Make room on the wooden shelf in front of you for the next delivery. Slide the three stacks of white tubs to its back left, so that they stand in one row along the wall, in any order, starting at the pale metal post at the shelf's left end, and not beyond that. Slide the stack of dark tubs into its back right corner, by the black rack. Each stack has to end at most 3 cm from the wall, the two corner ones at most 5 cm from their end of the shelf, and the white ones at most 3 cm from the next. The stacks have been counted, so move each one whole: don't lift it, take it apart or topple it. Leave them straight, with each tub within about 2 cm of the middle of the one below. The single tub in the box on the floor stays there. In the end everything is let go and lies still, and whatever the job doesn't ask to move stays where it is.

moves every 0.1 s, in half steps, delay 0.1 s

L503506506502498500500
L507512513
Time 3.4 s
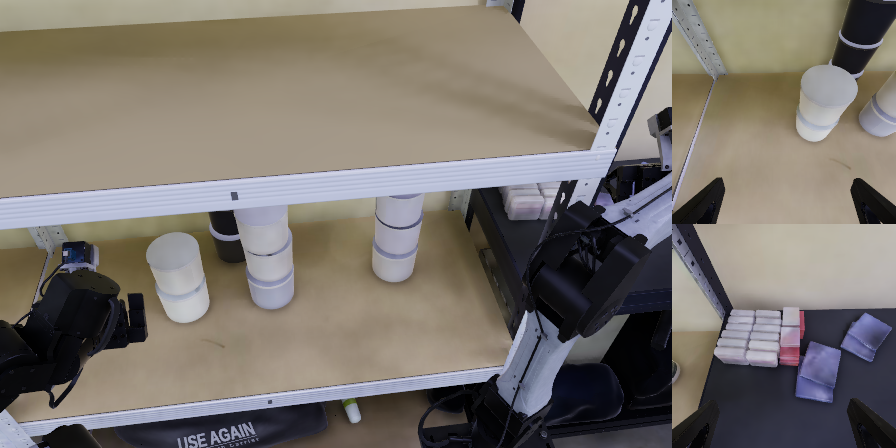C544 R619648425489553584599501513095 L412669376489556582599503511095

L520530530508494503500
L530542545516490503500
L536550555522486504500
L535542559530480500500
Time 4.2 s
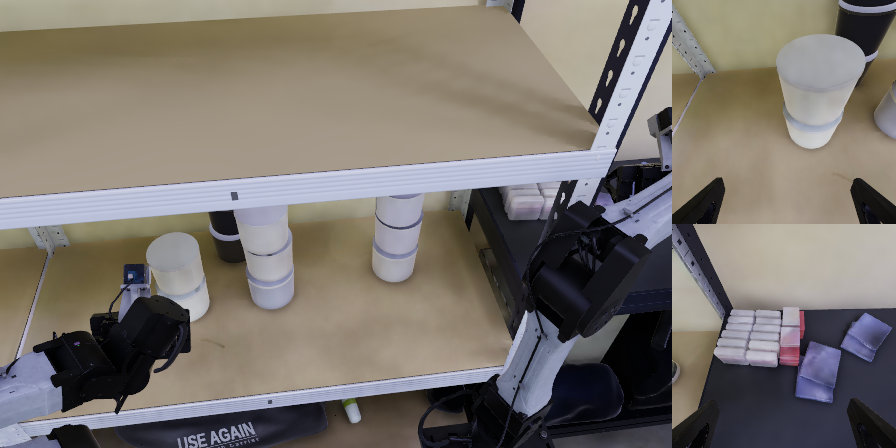C544 R619648425489553584599501513095 L422691387479548585598513517095

L532526549545474490500
L533522543547476488500
L529518536547476486500
L520498530543480483500
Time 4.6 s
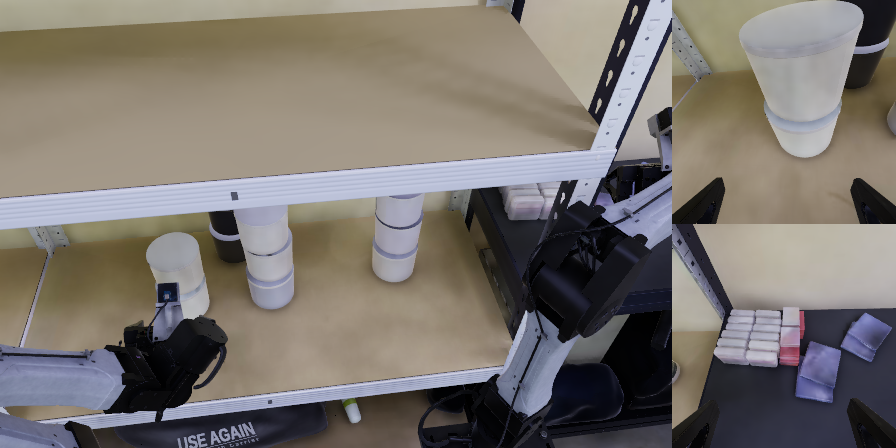C544 R619648425489553584599501513095 L427704392471538588596517524095

L516488525542480481500
L511490517538482483500
L507500513531484488500
L503502508525486492500
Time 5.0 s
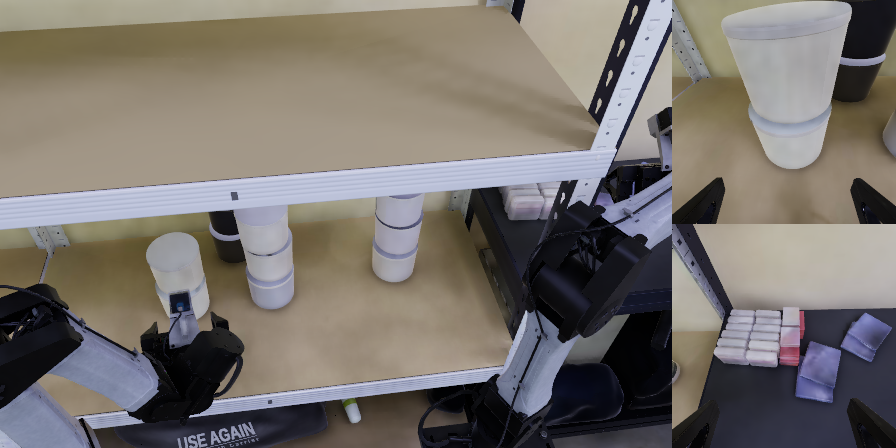C544 R619648425489553584599501513095 L431707395468528591595510530095

L502496506523486492500
L502494504521488494500
L500496502518488495500
L500498502516490495500
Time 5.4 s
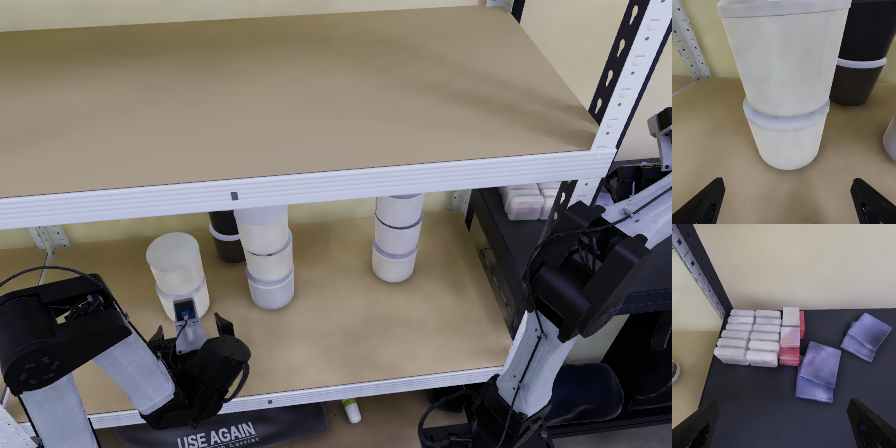C544 R619648425489553584599501513095 L431709396466523591594506533095

L500500502516490497500
L500496502514490497500
L498492502512492499500
L498486502510492499500
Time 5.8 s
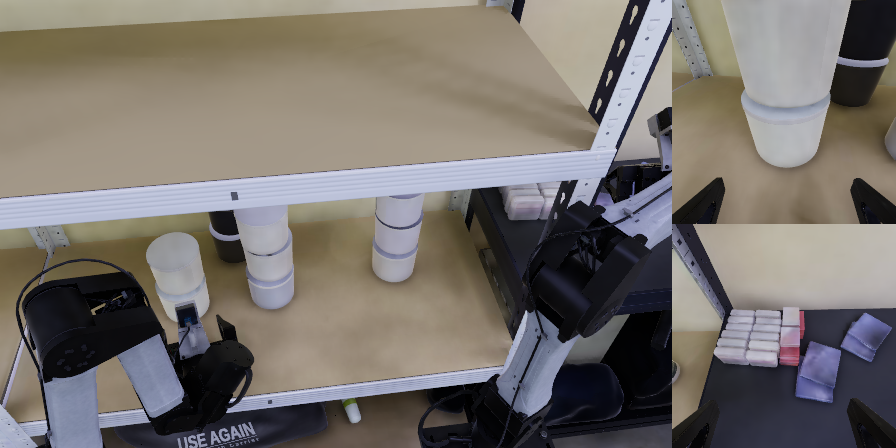C544 R619648425489553584599501513095 L432711396465520591594504535095

L498488502508492501500
L496490500506494502500
L496492500506494502500
L498494500504496502500
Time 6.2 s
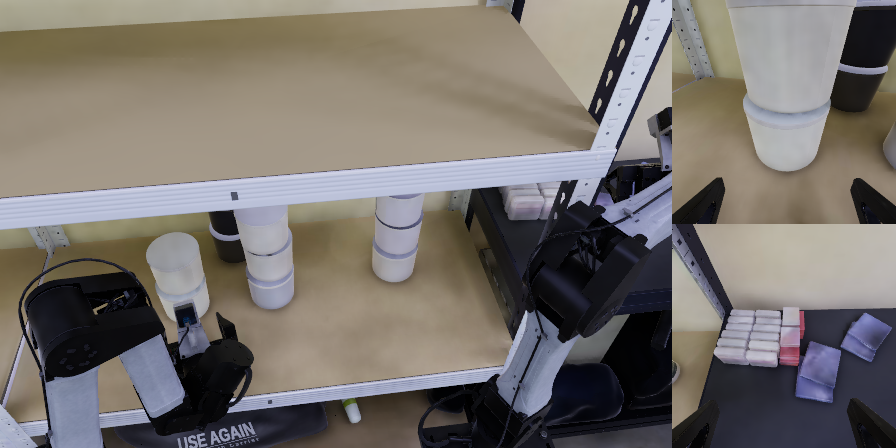C544 R619648425489553584599501513095 L432710396464518591593502537095

L500496500
L500496500
hold
hold
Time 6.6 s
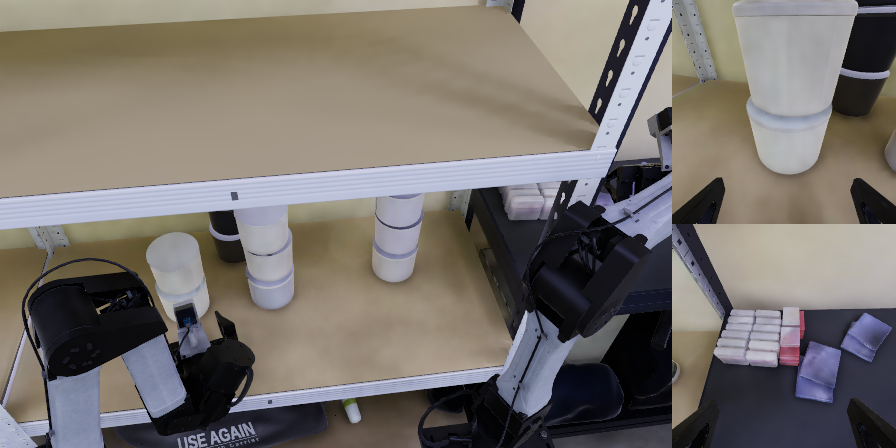C544 R619648425489553584599501513095 L431709396462517591593502538095

hold
hold
L500500506
L497500512
L492504527
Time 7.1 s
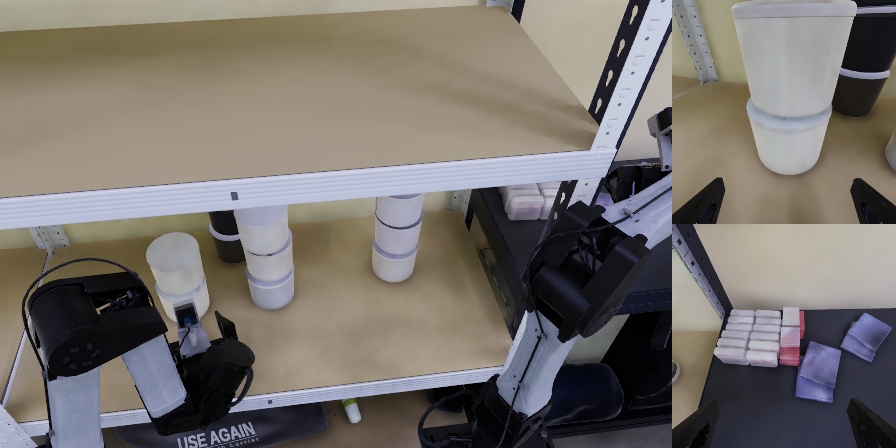C544 R619648425489554584599501513095 L432709396462516591593503538095

L487508541
L484510553
L493504556500506494500
L502500554501510492500
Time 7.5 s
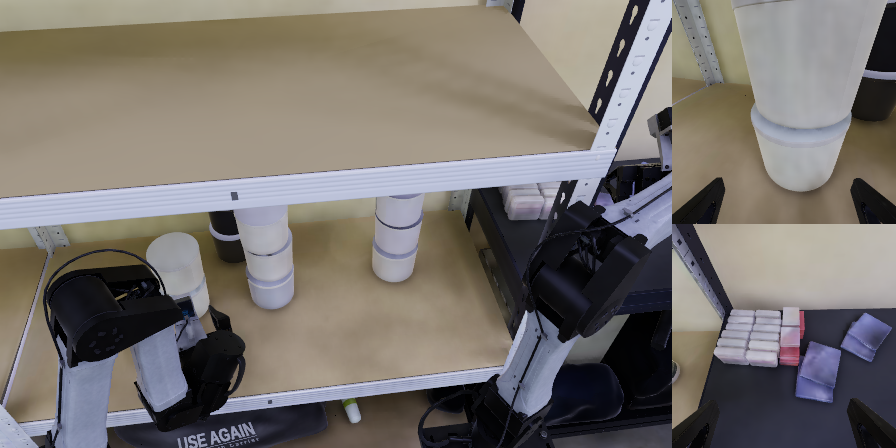C544 R619648425489554584599501513095 L427711402458516589591506542095

L511498541503512492500
L509498535500512494500
L508500531500510496500
L506500531500510496500
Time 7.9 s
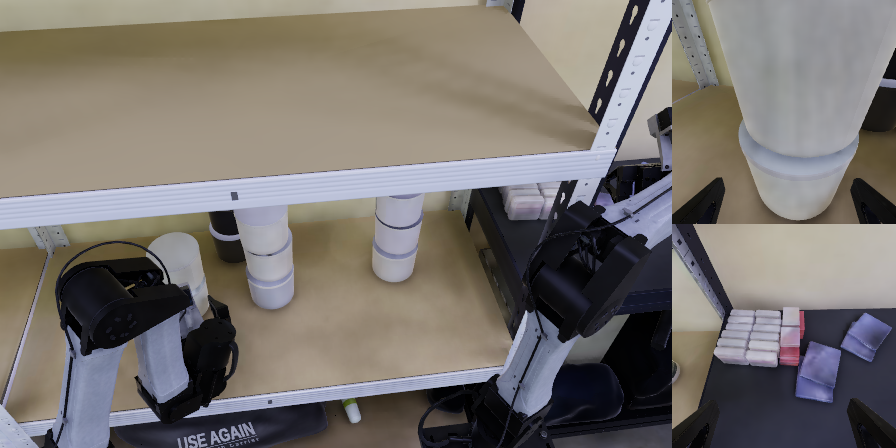C544 R619648425489554584599501513095 L426710407459516590591504541095

L504502528498510496500
L504504526498510496500
L506502521498508494500
L506502523500508494500
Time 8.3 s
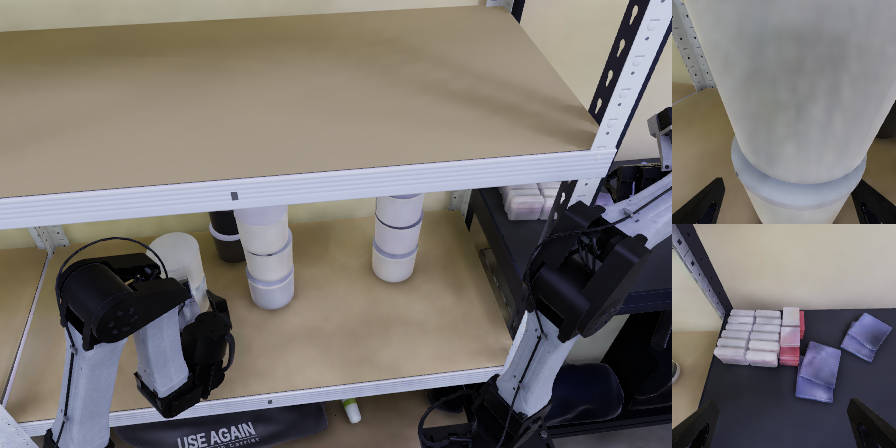C544 R619648425489554584599501513095 L425710409459516590591504541095

L504504522500508496500
L504504520498508496500
L507504515498508496500
L507502511500508496500
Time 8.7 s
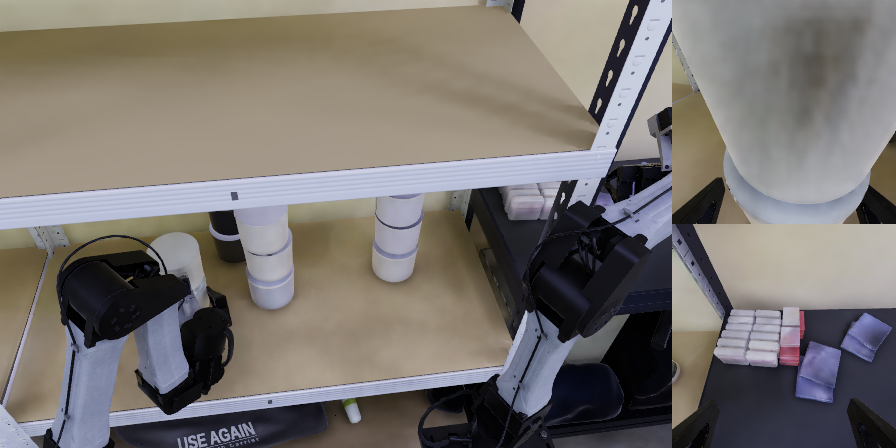C544 R619648425489554584599501513095 L425710411459516590591504541095

L507504509500508496500
L507504509500508496500
L507504509498508496500
L505502506500506496500
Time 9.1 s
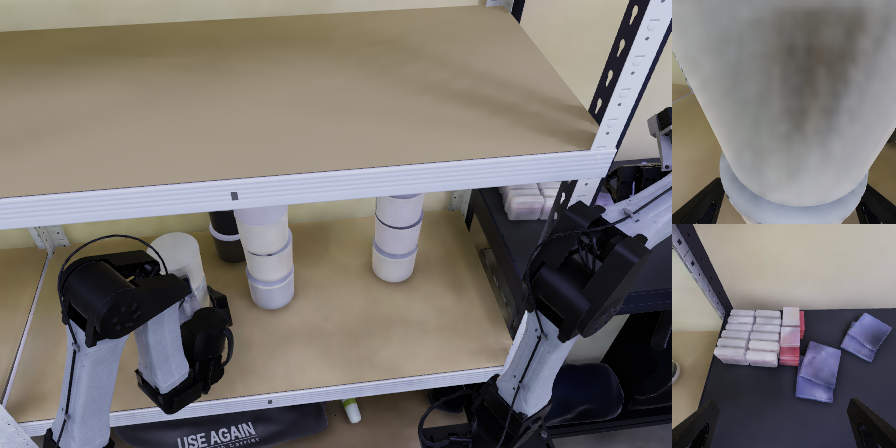C544 R619648425489554584599501513095 L425710412460517590592504539095

L504502504
L504500502
hold
hold
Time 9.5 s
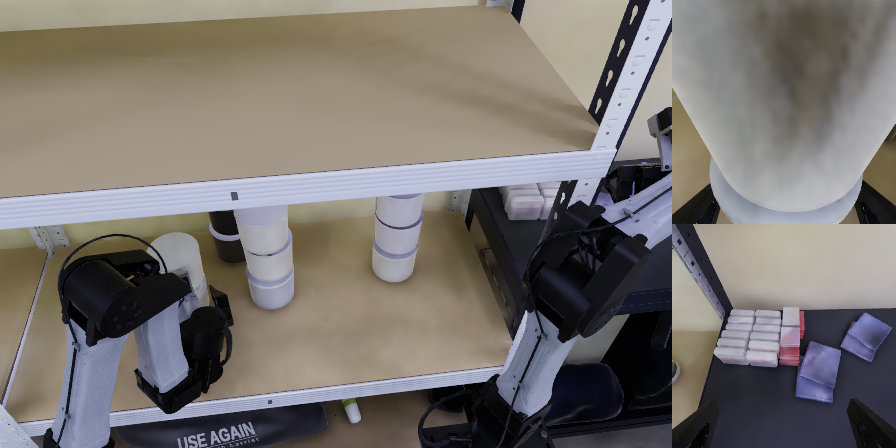C544 R619648425489554584599501513095 L426710412463517591593502538095

hold
hold
L498500500500500500493
L498500500500500500493
L498500500500500500486
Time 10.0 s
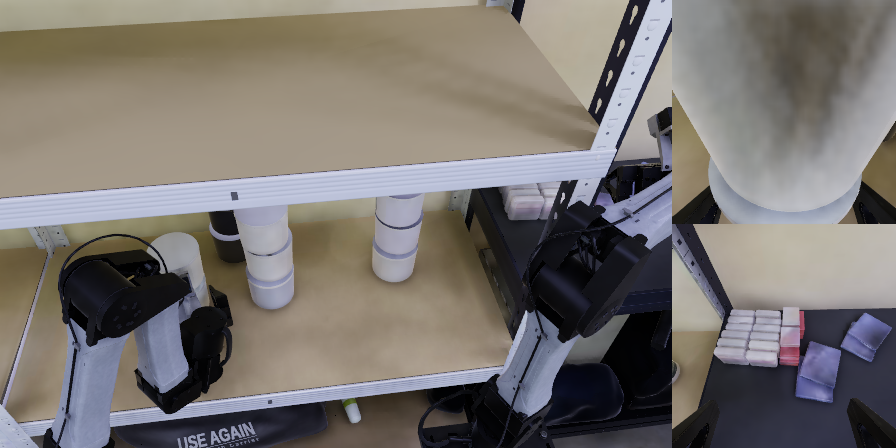C544 R619648425489554584599501513095 L426710413462517591593502538088

L500500500498500500486
L502500498498502500486
L502500498498502500493
L502500498498502500493
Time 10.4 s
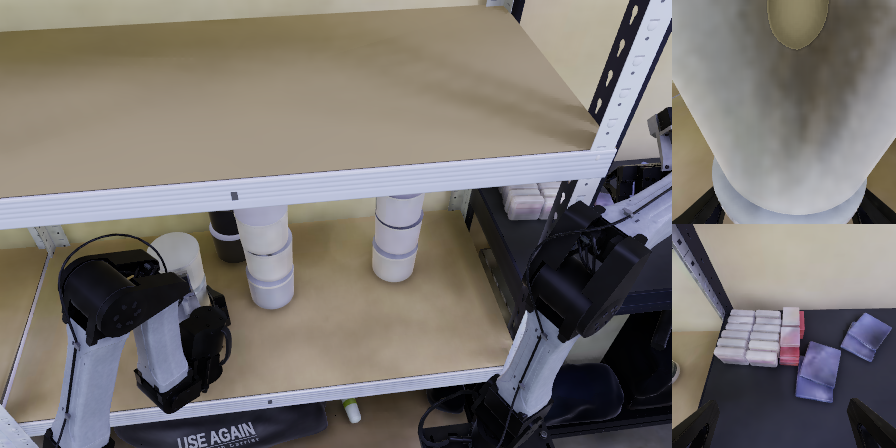C544 R619648425489554584599501513095 L426710413462517591592502538086

L496498504498500502493
L489496509498498506490
L472494524495496508490
L455492538495494510490
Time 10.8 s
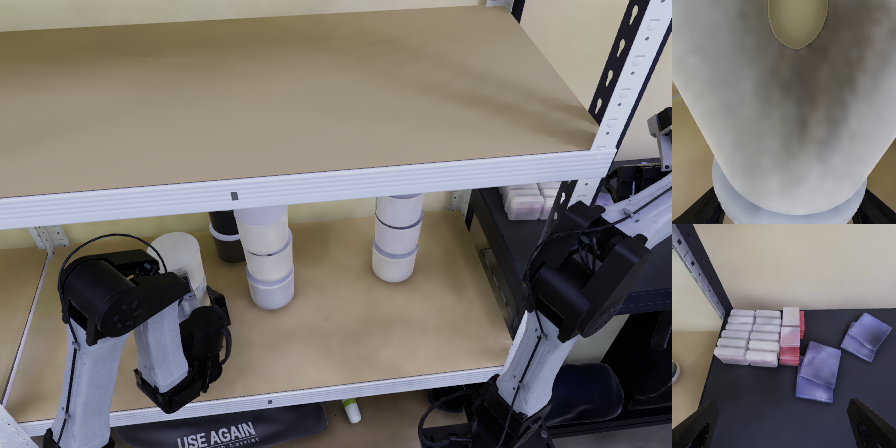C544 R619648425489554584599501513095 L425710413463517591593502538086

L438492551495490510490
L427492554495486510490
L449494538497490508490
L447494538497490508490
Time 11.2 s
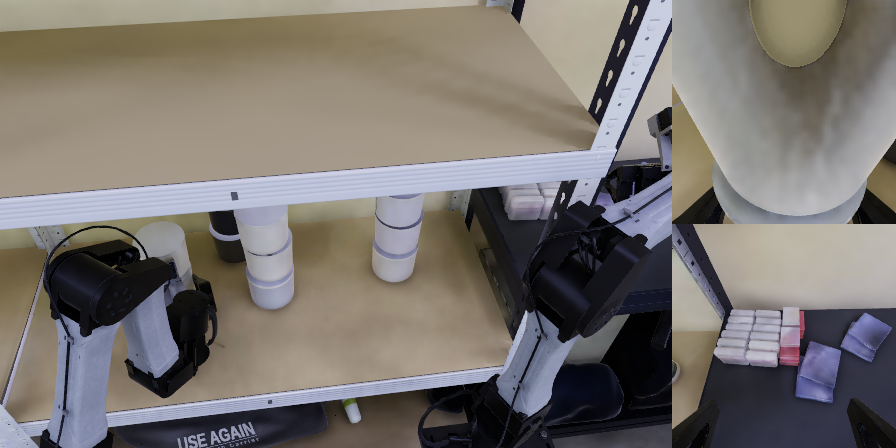C544 R619648425489554584599501513095 L416710420458518589591504542086

L443494539500490506490
L449494534500490506490
L439494535500488506490
L435494537502490506490
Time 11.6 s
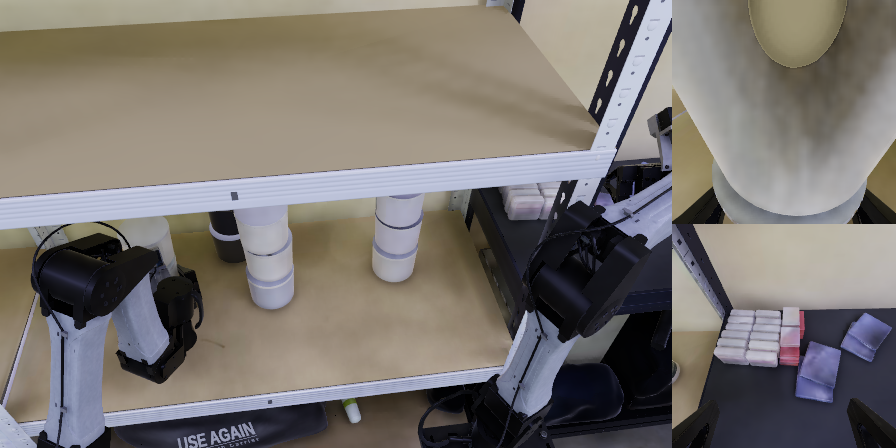C544 R619648425489554584599501513095 L408710426454519587589505546086

L447494532502490506490
L437494533502490506490
L431494535500490506490
L443494530502492504490
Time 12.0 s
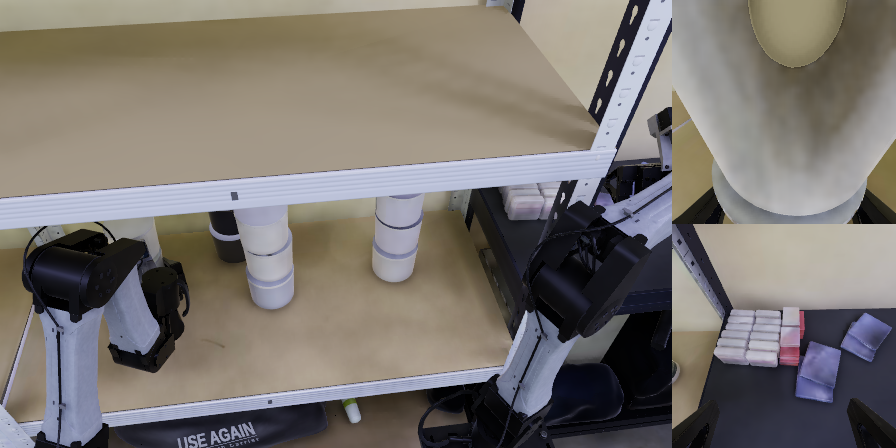C544 R619648425489554584599501513095 L400710430451519585587506549086

L433494529502490504490
L429494530502490506490
L444492528502492506490
L431494529500490506490
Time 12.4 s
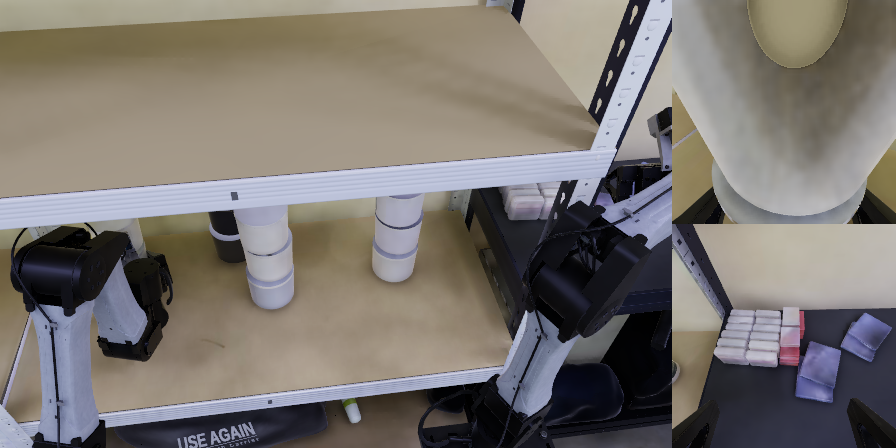C544 R619648425489554584599501513095 L391710434448519583585505552086

L429494528500492504490
L440494525500492504490
L438494523502492504490
L446494520502494504490
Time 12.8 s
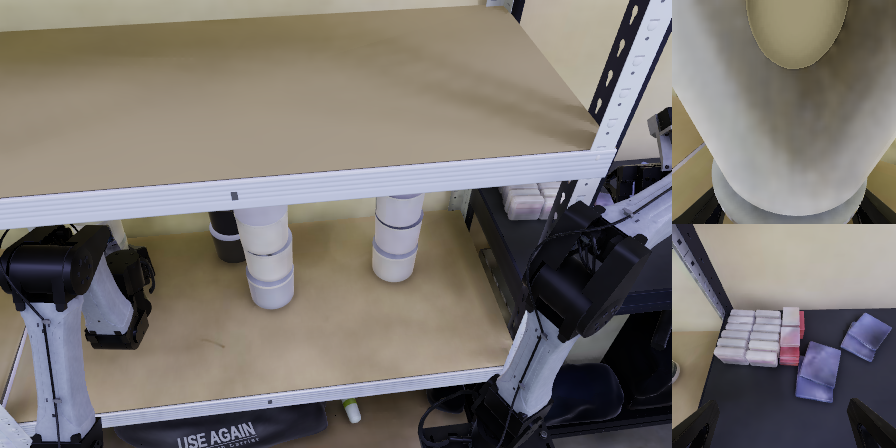C544 R619648425489554584599501513095 L381710438445520581584506555086

L446494522502494504490
L448496518502494504490
L455496514504494502490
L461496513504494502490
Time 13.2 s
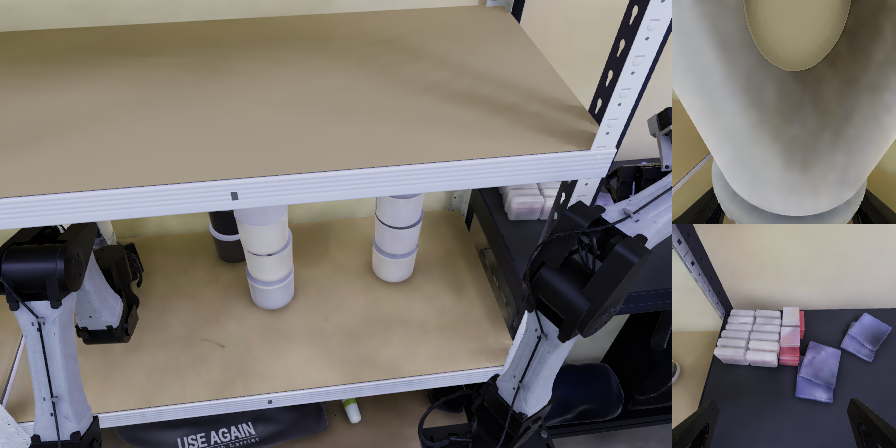C544 R619648425489554584599501513095 L375710440445520581583505555086

L465496511504492500490
L467496509504492500490
L467496509506492498490
L465496509506492498490
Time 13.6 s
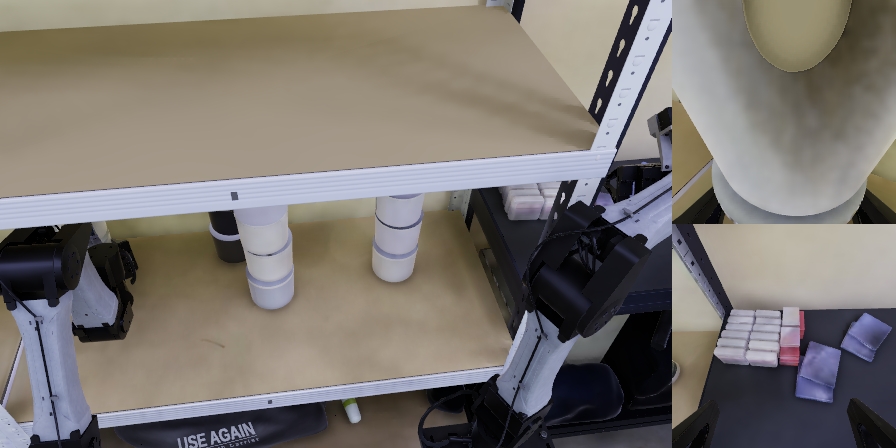C544 R619648425489554584599501513095 L372710442445520581583504556086

L465496509506492498490
L469496506504492498490
L476496504504492498490
L480494502504492500490
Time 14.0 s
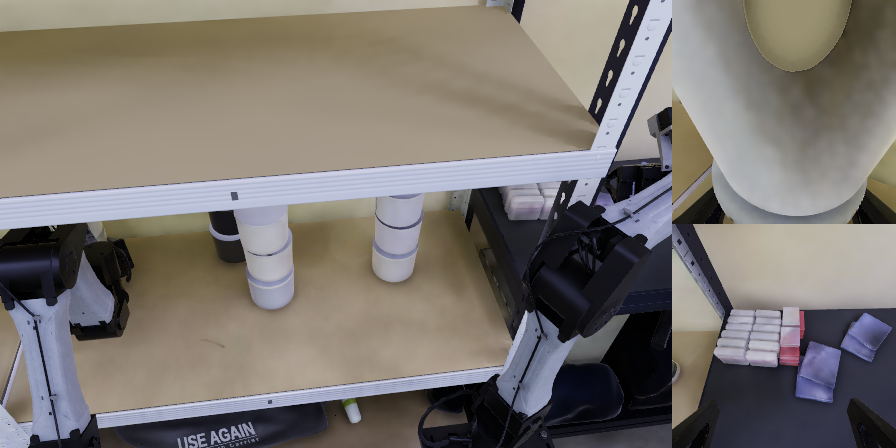C544 R619648425489554584599501513095 L370710443445520581583503556086

L480496502504492500490
L480496502504492500490
L480494502504492500490
L482496501504494500490
L488496499504494500490
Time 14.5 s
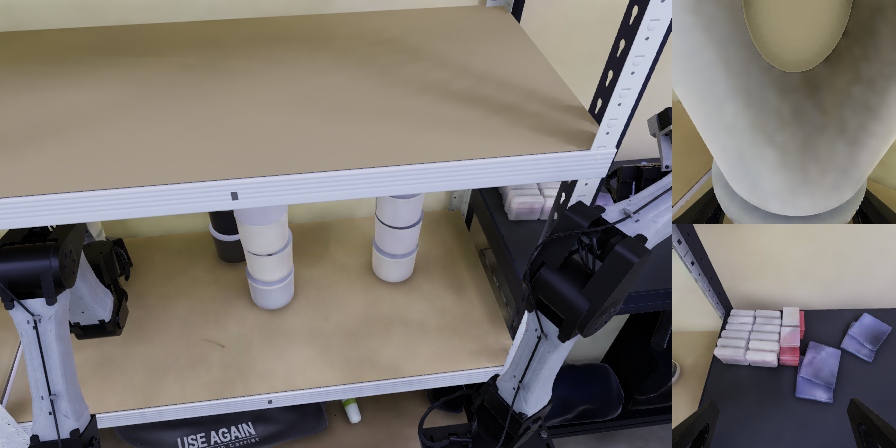C544 R619648425489554584599501513095 L369710443444520580582503557086

L492496497
L494496498
L494496498
L494494498
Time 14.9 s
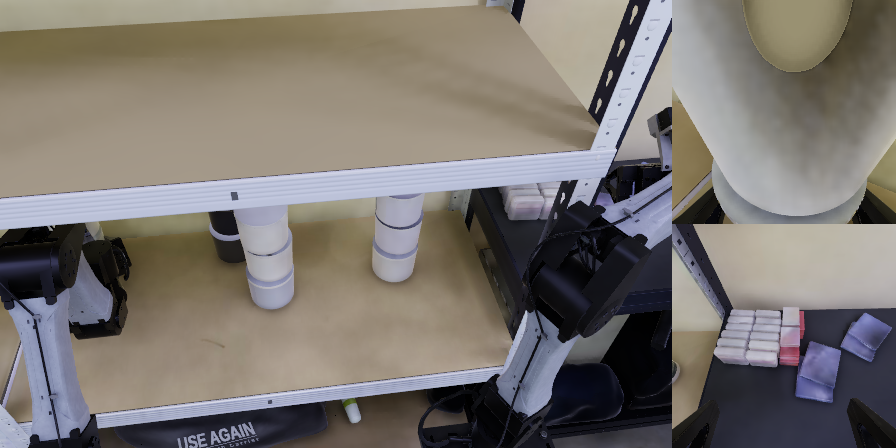C544 R619648425489554584599501513095 L368710443443519580582502557086

L494496498
L496496498
L496496498
L496496498
L498496498
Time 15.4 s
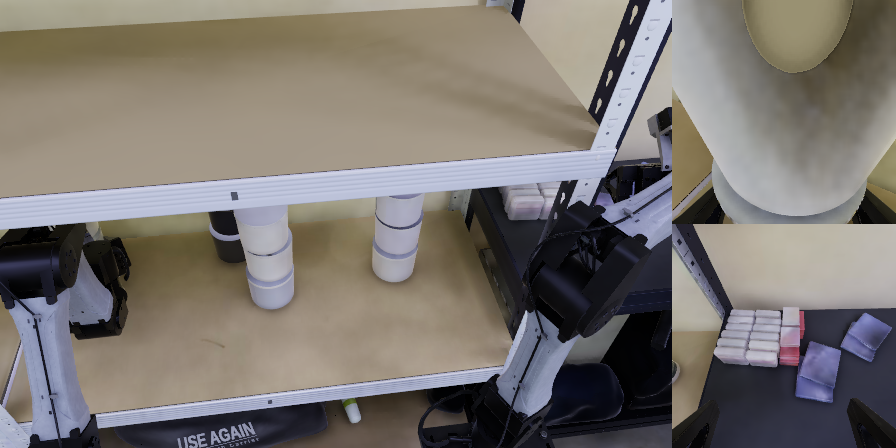C544 R619648425489554584599501513095 L368710443443519580581502558086

L498496498
L500496498
L500496500
L500496500
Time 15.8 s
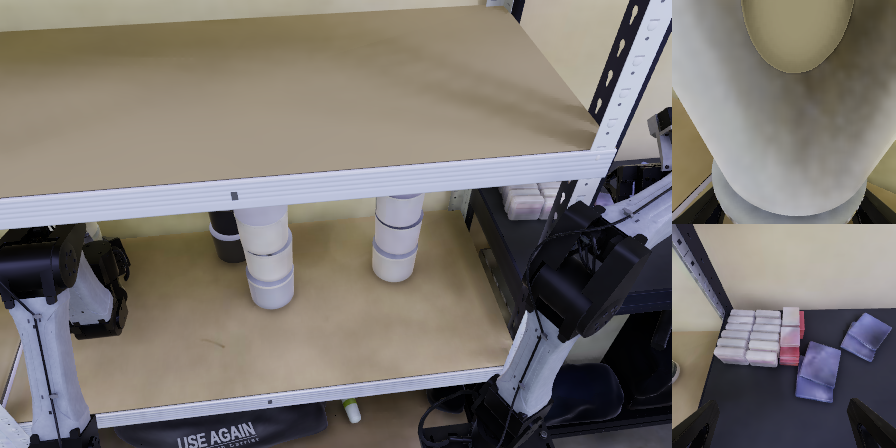C544 R619648425489554584599501513095 L367710443442519579581502559086

L502496500
L502496500
L502496500
L502496500
L504496500500502500514
L504496500500502500509
L504496500500502500507
L510502503
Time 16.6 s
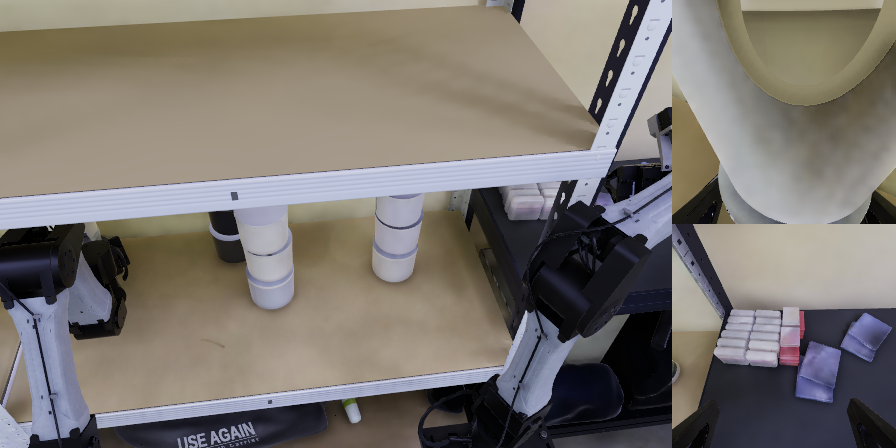C544 R619648425489554584599501513095 L366710443440518578580502560094

L510502503
L510502503
L514500495
L521496486
L537494463
L549488442
L542484455
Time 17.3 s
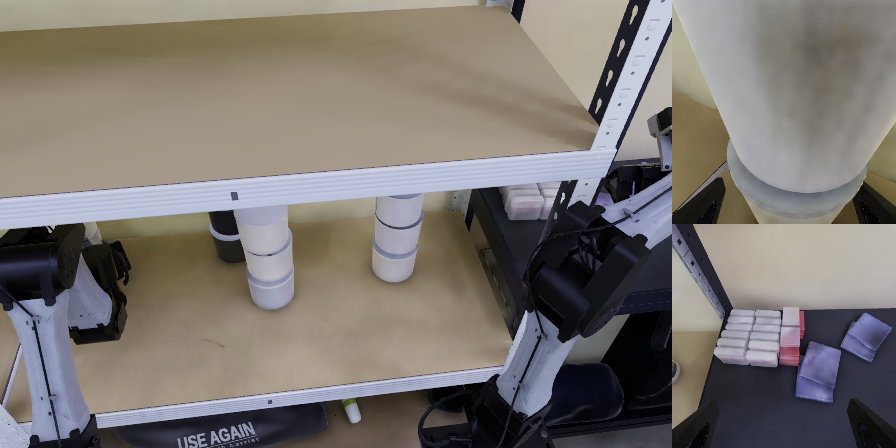C544 R619648425489554584599501513095 L368711438441520578580503560094

L549478460506504500500
L557478461506504498500
L570482452504506498500
L580482456504508498500
